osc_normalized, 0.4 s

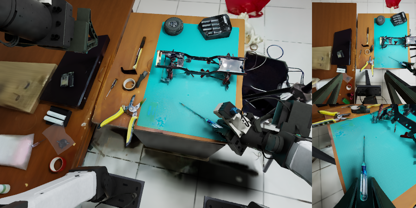R 238 -103 13, 33 68 -65, 90 -44 0, 29. L 271 238 301, 46 2 -89, 2 -100 -1, 92. Camera 62 -2 559, 36 17 -92, 21 -97 -10

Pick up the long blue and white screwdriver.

[0.008, -0.001, 0.037, 0.000, -0.009, 0.002, 0.84, 0.000, 0.000, 0.000, 0.000, 0.000, 0.000, -1.00]
